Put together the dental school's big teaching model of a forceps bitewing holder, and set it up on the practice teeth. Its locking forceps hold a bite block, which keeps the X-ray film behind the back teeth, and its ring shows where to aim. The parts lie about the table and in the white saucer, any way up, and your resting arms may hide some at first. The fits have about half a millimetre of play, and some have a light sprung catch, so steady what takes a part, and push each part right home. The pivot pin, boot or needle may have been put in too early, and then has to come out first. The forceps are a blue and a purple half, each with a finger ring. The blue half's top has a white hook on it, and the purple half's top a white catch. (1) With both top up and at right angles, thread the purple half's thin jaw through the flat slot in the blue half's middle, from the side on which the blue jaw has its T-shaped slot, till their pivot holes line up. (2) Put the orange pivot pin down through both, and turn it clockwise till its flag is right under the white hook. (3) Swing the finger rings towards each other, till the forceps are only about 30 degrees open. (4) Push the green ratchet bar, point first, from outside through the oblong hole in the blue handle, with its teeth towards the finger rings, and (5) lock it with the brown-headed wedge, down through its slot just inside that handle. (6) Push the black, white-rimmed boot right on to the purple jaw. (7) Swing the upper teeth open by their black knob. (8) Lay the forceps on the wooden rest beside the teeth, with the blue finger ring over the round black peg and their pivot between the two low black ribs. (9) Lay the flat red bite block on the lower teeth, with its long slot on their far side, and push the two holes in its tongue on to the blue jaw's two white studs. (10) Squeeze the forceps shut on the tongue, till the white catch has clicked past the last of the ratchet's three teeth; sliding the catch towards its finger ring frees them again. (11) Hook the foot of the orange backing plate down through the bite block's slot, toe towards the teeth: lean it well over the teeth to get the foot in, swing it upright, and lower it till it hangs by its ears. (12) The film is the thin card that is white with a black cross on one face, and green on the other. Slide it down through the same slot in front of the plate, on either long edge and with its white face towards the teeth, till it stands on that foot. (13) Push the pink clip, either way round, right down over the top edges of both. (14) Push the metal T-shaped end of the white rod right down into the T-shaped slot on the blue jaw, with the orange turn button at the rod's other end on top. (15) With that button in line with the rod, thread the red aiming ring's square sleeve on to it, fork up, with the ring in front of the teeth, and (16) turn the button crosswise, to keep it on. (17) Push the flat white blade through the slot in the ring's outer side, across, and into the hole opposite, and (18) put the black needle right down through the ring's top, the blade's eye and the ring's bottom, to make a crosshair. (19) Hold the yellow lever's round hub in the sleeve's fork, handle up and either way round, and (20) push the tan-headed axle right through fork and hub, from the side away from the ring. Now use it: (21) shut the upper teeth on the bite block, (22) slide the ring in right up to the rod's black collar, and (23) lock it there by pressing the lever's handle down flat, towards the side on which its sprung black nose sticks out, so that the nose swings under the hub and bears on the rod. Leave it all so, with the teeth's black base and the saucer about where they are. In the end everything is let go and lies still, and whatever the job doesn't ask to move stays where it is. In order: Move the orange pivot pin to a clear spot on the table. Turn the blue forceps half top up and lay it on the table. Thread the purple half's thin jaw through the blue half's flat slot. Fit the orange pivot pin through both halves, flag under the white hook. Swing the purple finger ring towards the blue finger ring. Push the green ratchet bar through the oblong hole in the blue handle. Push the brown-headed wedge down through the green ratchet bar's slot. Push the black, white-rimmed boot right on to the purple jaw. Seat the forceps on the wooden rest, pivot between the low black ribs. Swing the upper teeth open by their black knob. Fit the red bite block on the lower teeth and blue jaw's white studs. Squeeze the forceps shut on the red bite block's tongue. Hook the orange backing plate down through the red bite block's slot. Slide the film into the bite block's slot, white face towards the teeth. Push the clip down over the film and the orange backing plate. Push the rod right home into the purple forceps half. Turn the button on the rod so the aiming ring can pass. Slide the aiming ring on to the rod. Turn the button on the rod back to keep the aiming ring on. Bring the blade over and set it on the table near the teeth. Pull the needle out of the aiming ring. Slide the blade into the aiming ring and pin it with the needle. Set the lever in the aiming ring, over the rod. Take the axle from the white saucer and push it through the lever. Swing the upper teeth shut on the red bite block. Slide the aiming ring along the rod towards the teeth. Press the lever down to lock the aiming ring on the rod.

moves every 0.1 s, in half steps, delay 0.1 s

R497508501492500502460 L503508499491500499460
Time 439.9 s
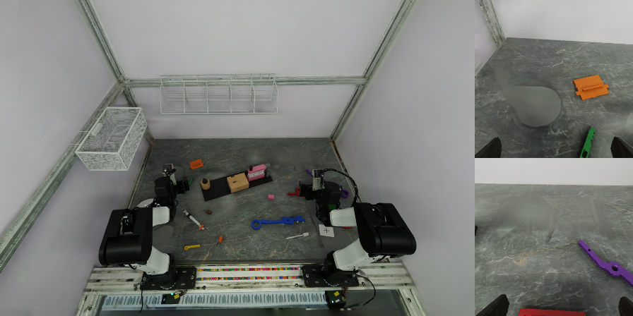C551 R592700374491542590600500510092 L426691371488539591599505512093

R493516500483502504460 L506516499483502496460
R492522502476502504460 L509520501478502498460
R492520505473504504460 L508514505476502497460
R490520501472504506463 L511512505476502497463
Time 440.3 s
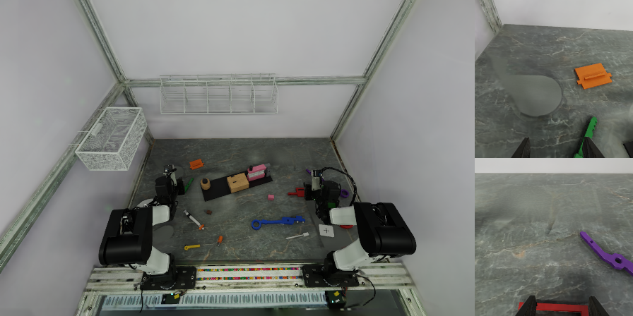C551 R591703374491550586600502509025 L426695370488548587599505511026

R489524498470504507482 L513516501474502495482
R491526496470504507500 L514520500473502494500
R491526496470504507500 L513522499473502494500
R476502511467504507500 L523500512468504494500
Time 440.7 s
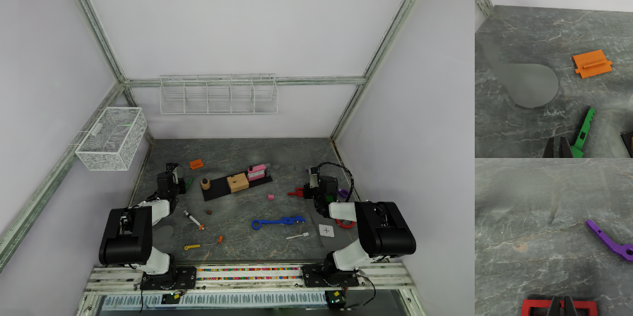C551 R590705375490560579600506508004 L427696371490559580599504509005

R460482525462502507500 L533480523464506493500
R451464516452504505500 L541466514455506492500
R453468491440506504500 L543470489445506493500
R459474452429508500500 L541482455435506494500
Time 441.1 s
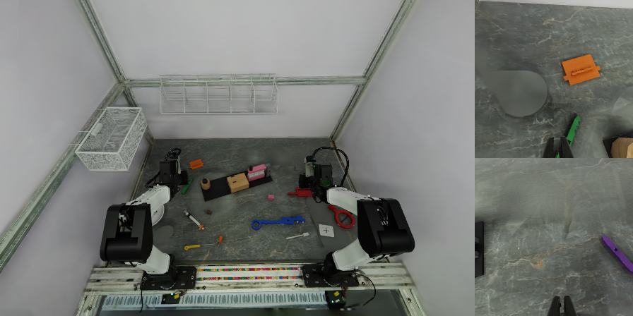C551 R582694383487569571599510508004 L432686378495569572600503505005

R465478425423510498500 L539486432429506495500
R471464401422510493500 L537474412428504497500
R477448388424510489500 L536460399428504497500
R489454384432508487500 L528464394435504498500
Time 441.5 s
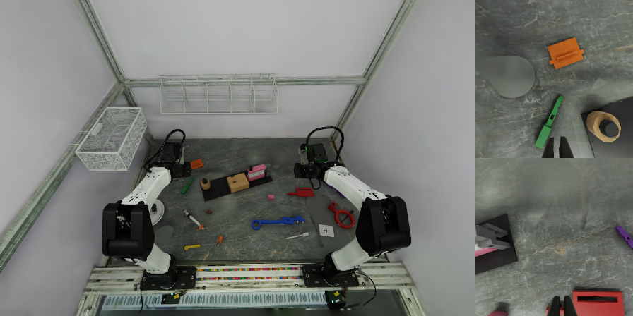C551 R574681379488586550599511504004 L438676374498585552600502501005

R500466386440508486500 L519474393441502500500
R510480388446508484500 L514484393445500500500
R509476397450508485500 L514480400447502502500
R499444421467504488500 L519448422464504501500
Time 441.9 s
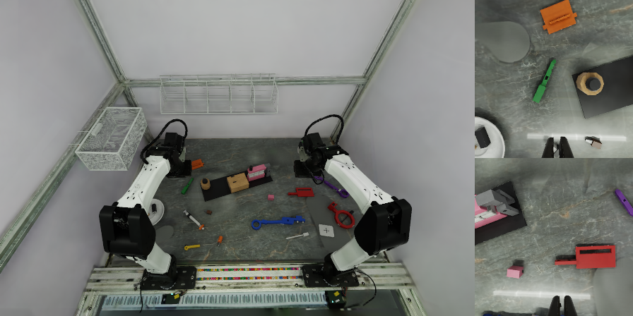C551 R572673367493595532600507500004 L441668363499595532600502499005

R487414439479502491500 L525418442477504499500
R490436456485502493500 L518436457484502499500
R501472465487502494500 L510468466486500500500
R512510467483504494500 L501506469483500501500
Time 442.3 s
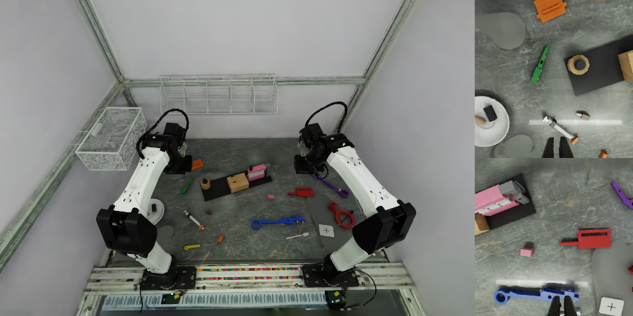C551 R568660363494595530600506501004 L444656359499596528600502496005

R512514474485504493500 L501512477486500500500
R509512482487502494500 L503506485490500501500
R510512485489502495500 L502506489491500499500
R506508490491502496500 L503504492494500498500
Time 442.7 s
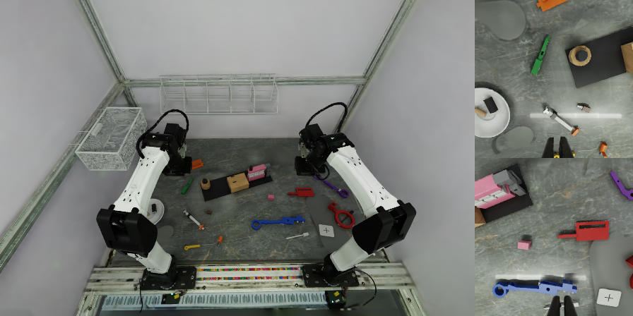C551 R569661360496597525600505500004 L444657357499597523600502496005

R503502495
L503494499
R501494503 L502494501
R501494503 L501494503
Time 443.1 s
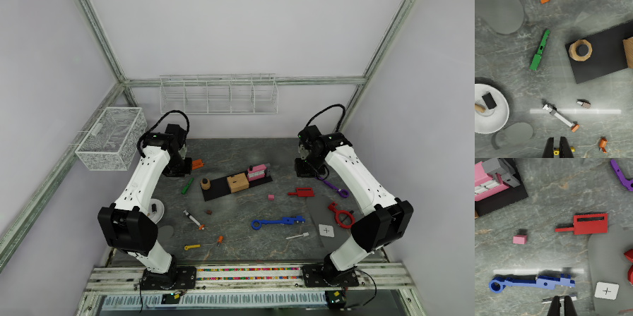C551 R570662359497598522600503499004 L444657357499598521600502496005

R499496502
hold
hold
hold
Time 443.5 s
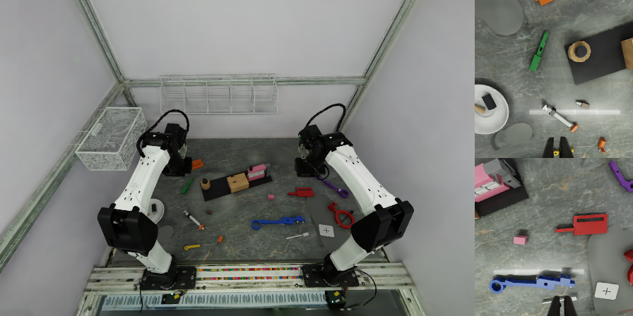C551 R570662359497597522600503499004 L444657357500598522600501496005

hold
L505510492498488496540
L514518483495476492540
L519526474492466490540
L525530468493460488521
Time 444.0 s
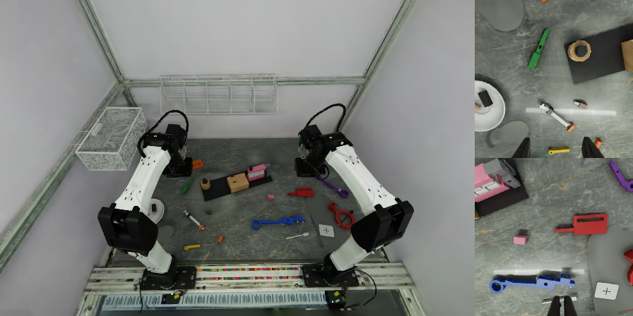C551 R570662359497597522600503499004 L446659355500598519600499504053

L529534459491458487511
L535540449490456486500
L538546444487452482500
L541550443487448482500
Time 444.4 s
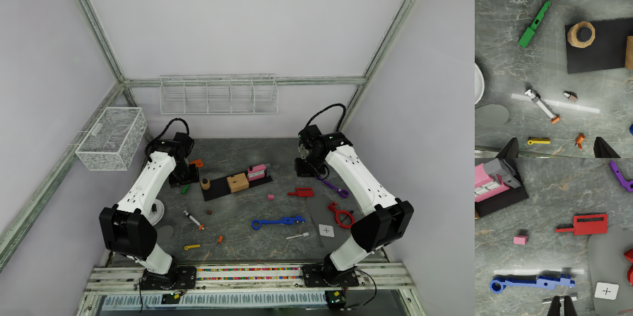C551 R570662359497597522600503499004 L451666348502599511597495523064

L541550443486446481500
L543550444486446481500
L545550445486446481500
L545552445486444481500
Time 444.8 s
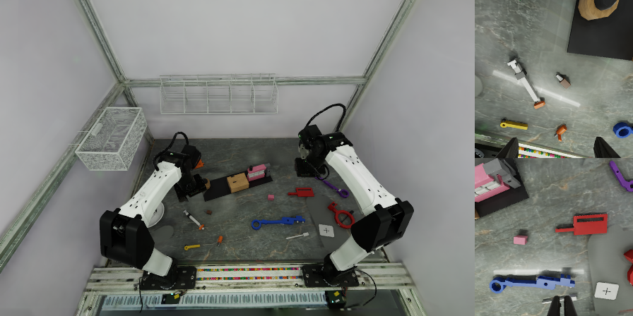C551 R570662359497597522600503499004 L458674338508600503588491547064

L545550445486444481500
L545550445485444483500
L545550445485444483500
L543552444483446482500
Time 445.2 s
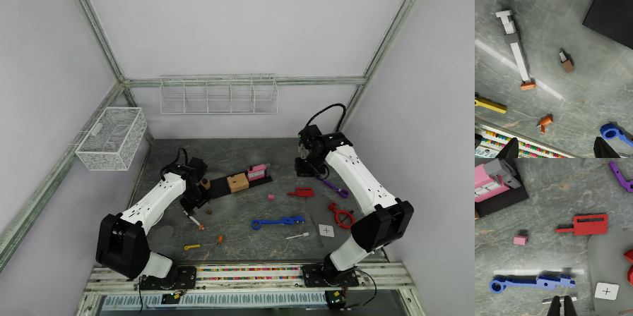C551 R570662360497597522600503499004 L465683329516599498573490568064

L539554442483448482500
L539554442482448484500
L538550444484452485500
L535544453485456486500
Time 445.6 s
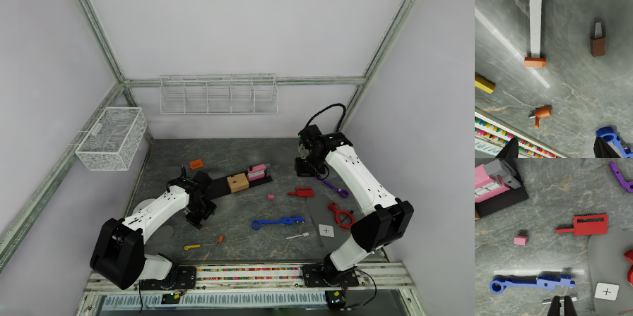C551 R570662360497597522600503499004 L471691320523597493555493583064

L529536462489462488500
L520522477492472490500
L516518479493478493500
L511518479494480494500
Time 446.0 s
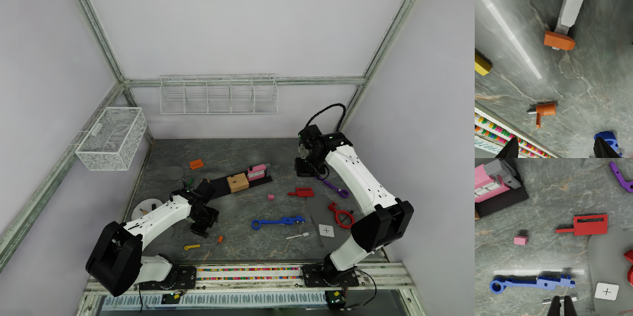C551 R570662360497597522600503499004 L475695316529595492541495591064

L510522473492484495500
L507520474493484496500
L506516480493488496500
L502516478494490498500
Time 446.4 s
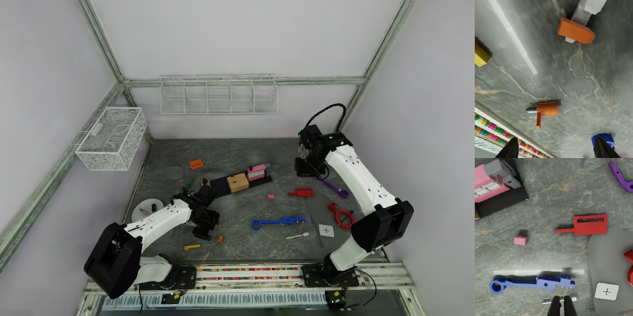C551 R570662360497597522600503499004 L477698313532594492535496594064

L501516477494492498500
L498518473493494500500
L497514475494494498500
L499510480496496500500
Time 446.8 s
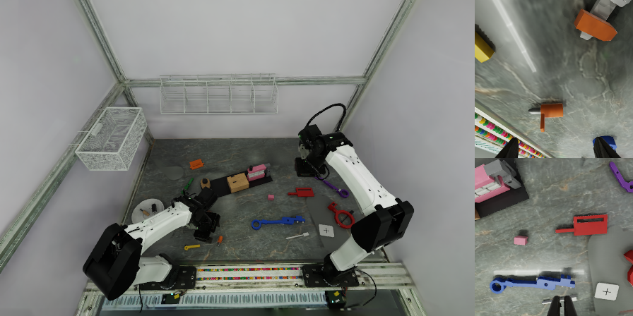C551 R570662360497597522600504499004 L478699311533594491532498595064

L496508483
L497508486
L494508487
L493508486
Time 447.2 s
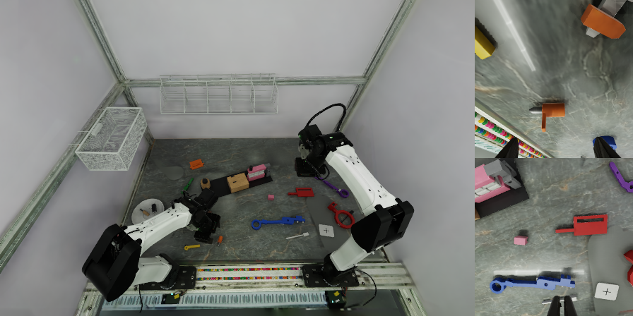C551 R570661360497597522600504499004 L478699311533594492531497595064

L493508486
L494506487
L497504491
L499502494
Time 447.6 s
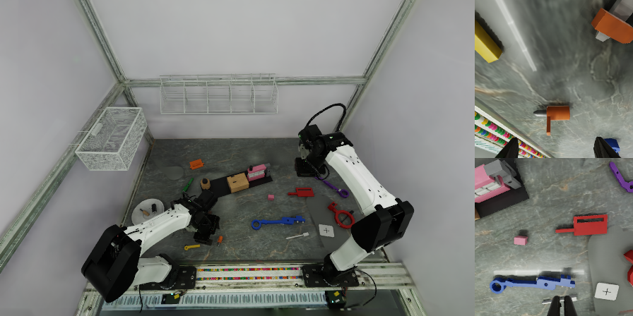C551 R570661360497597522600504499004 L478700310533594491531498595064

hold
hold
hold
L508510503501496498500
L515520507503494495500
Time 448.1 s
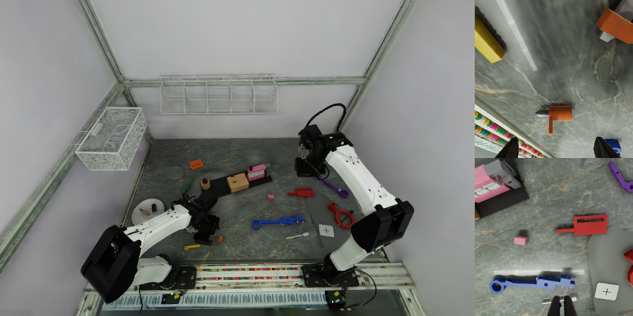C551 R570661360497597522600504499004 L478700310533594491530499595064

L513526501502496497500
L512528500
L511524502
L511522505
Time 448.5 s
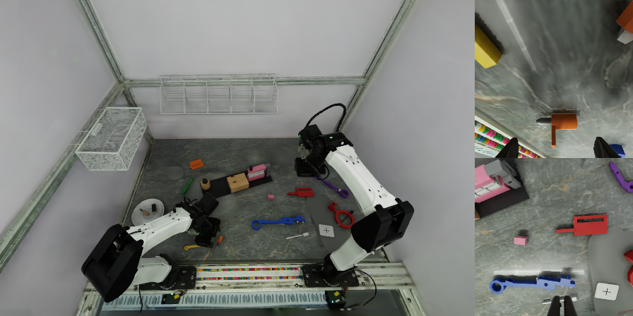C551 R570661360497597522600504499004 L479704308534594491529498596064

L510520506
L510520506
L508520505
L510520506
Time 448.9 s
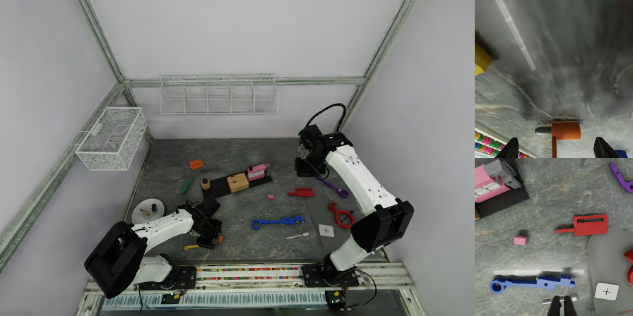C551 R570661360497597522600504499004 L480707308535593491529498596064

L507520504
L504522500499500502500
L502516501
L501512503
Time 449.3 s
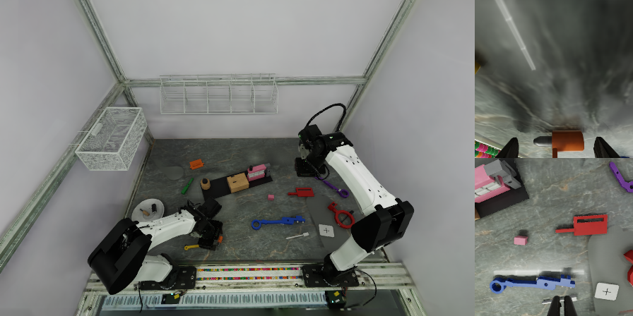C551 R570661360497597523600504499004 L481709308535593491529499596064

L500508504
L499506502
L499506502
L499506502
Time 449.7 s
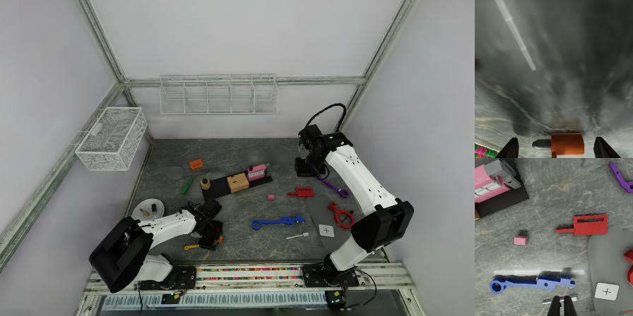C551 R570661360497597523600504499004 L481709308535593491529498596064

L499506502
L499504502
hold
hold
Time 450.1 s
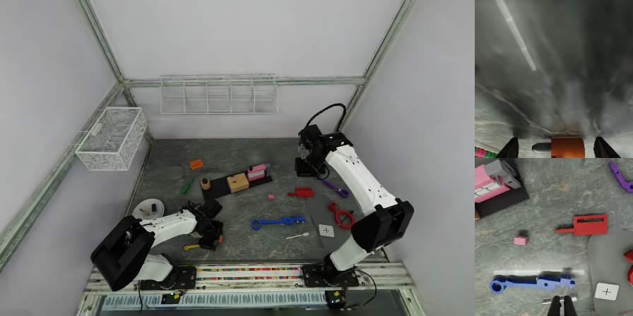C551 R570661360497597523600504499004 L481710308535593491529499596064

hold
L497500501501500503465
L499500502501500503465
L499500502501500503481
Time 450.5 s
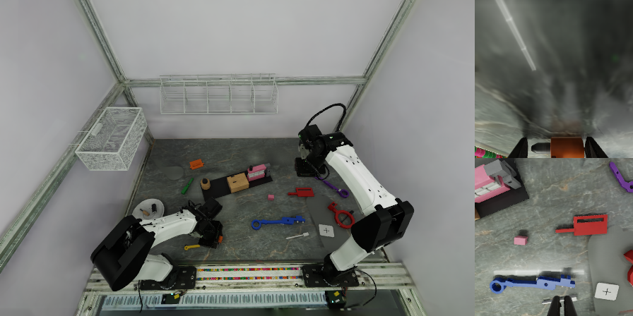C551 R570661360497597523600504499004 L481710308534593491529499596040

L500500500500500500489
L500500500500500500489
L500500500500500500489
L487478499501502510490
L472456499501504520490
L474452522515510529490
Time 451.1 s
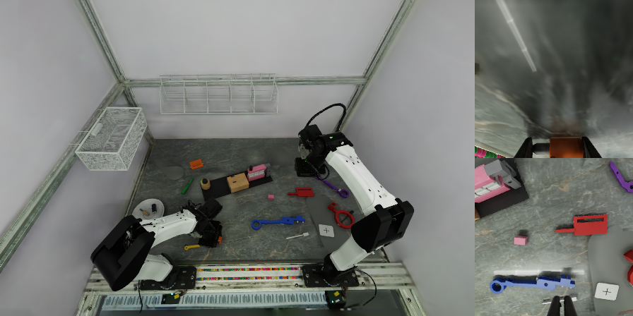C551 R570661360497597523600504499004 L480709308531595490530501595040

L484456547527516532490
L484476551530520538490
L478490550528522542490
L475496550529522544490
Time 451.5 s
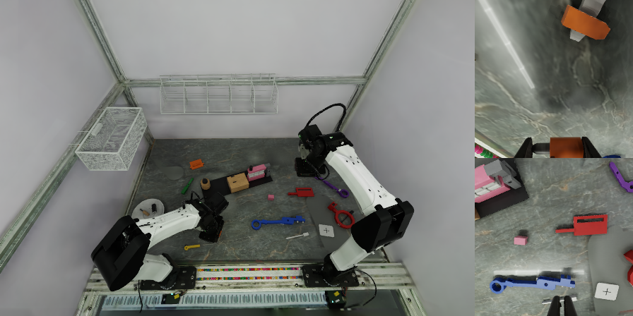C551 R570661360497597523600504499004 L481704313515599500538494592040

L475494553530524546490
L482490557531524544490
L486488560532526542490
L486488560532526542490
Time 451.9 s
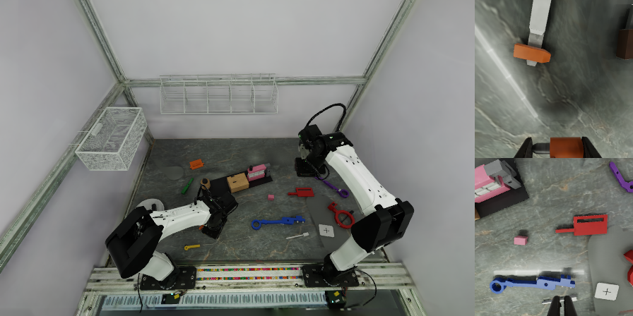C551 R570661360497597523600504499004 L480705319496599513550491586040

L488486559532526542490
L493484559534526543490
L497482560534526543490
L500480559534526543490
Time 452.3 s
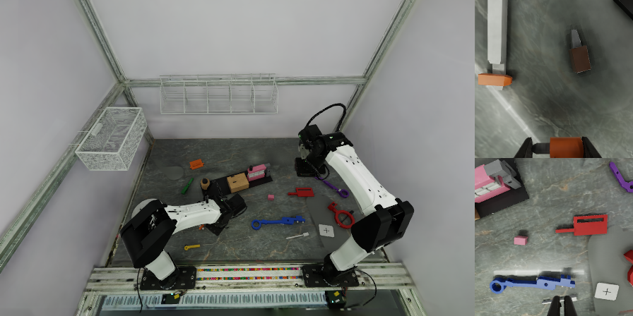C551 R570661360497597523600504499004 L481706325479594528563491578040

L503478559536526544490
L508476558537526543490
L512474555537526543490
L518474557538526541490
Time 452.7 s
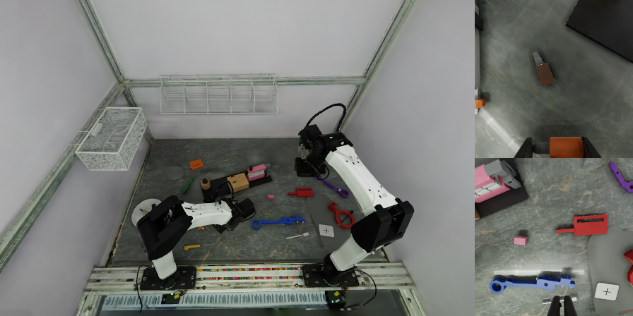C551 R570661360497597523600504499004 L483707330466583544574495567040

L521472556540526542490
L529478552537526538490
L535482546537526535490
L533494538531522529490
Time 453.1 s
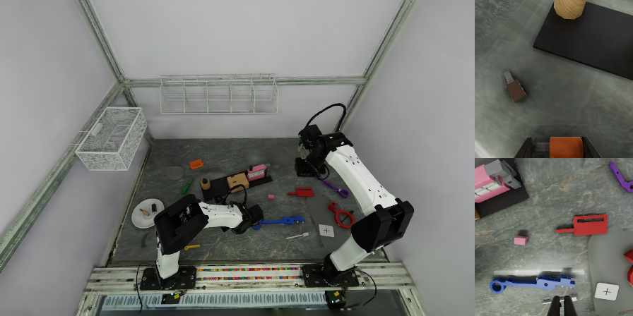C551 R570661360497597523600504499004 L487708335459569560582500557040

L527500532527518524490
L522502526521514518490
L518500524519510515490
L514498519515508510490
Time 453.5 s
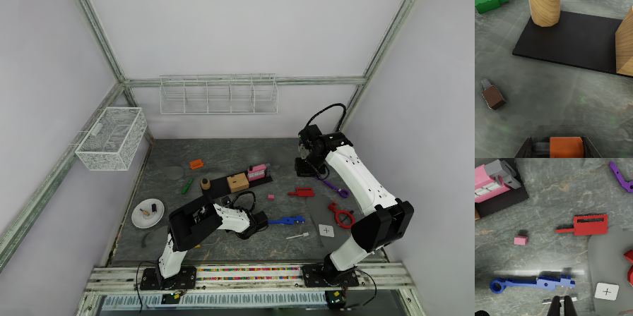C551 R570661360497597523600504499004 L490712336457560568586504550040

L511500516511504505490
L506502513508504503490
L502502511507502504490
L499502509506502506490
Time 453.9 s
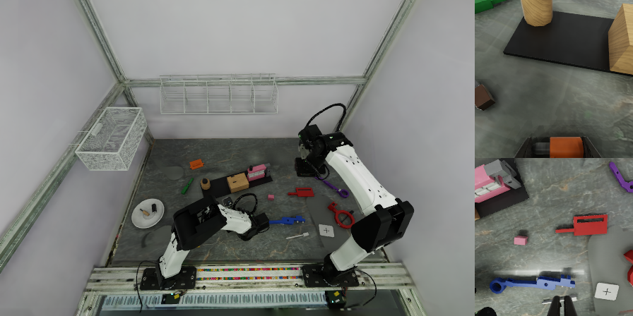C551 R570661360497597523600504499004 L492714337458558570587503550040

L495504508503502509490
L496504507503502507490
L497504505503502507490
L497504505
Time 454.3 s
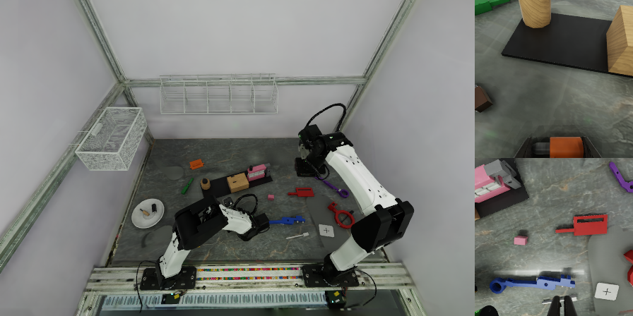C551 R570661360497597523600504499004 L491714338458556571587503549040

L497504505
L496504502
L496504502
L496504502
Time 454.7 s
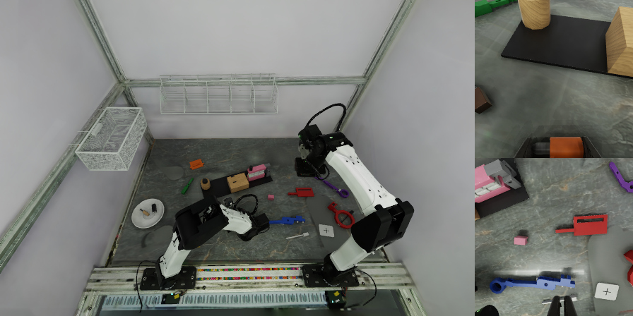C551 R570661360497597523600504499004 L491714338457555572587504549040

L496504502
L497504501
L498504499
L498504499
